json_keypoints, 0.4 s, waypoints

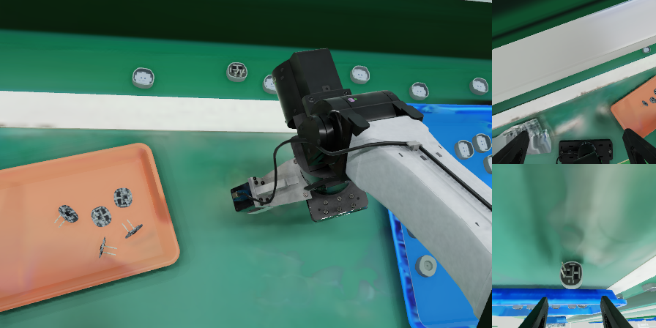R 302 -217 52, 24 -37 -90, 87 50 2, 53. L 189 353 302, 47 -1 -88, 0 -100 1, 94. Camera 0 1 705, 40 -15 -90, 25 -93 26
{"right": {"points": [273.1, -172.3, 159.6, 270.2, -235.5, 51.3, 333.8, -198.8, 53.0]}, "left": {"points": [132.8, 354.1, 408.0, 189.0, 296.2, 302.4, 189.3, 410.6, 301.7]}}

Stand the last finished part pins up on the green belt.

{"right": {"points": [270.5, -169.4, 157.9, 266.2, -233.4, 50.0, 329.4, -195.8, 50.2]}, "left": {"points": [132.7, 354.1, 408.1, 189.0, 296.0, 302.5, 189.3, 410.6, 301.9]}}
